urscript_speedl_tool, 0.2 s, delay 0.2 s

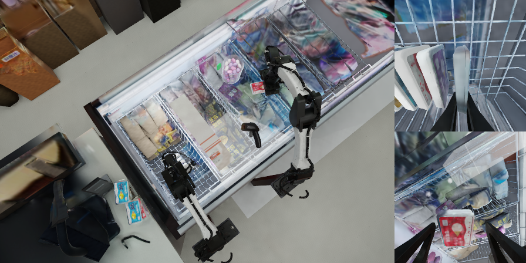R 353 1188 510, 0 100 0, 19 0 -98, 87. L -99 1478 77, 2 100 -5, 59 -5 -80, 15. Camera 1620, 0 97 23, 100 0 0

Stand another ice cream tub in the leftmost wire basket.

speedl(in_tool([0.000, -0.001, -0.002, 0.00, 0.00, 0.00]), a=5) # right
rq_move(22) # right
speedl(in_tool([0.000, -0.003, 0.000, 0.03, 0.00, 0.00]), a=5) # left
rq_move(222) # left
